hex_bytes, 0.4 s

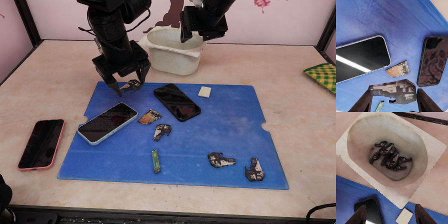R 73 290 624, -25 81 53, 96 11 27, 61. L -92 336 460, 11 98 17, 82 -19 54, 56. Camera 445, 0 68 74, 100 0 0

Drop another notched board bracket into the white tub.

56384A6C57BF6AC89C5499C8A3E7AC6A38F49F6D56
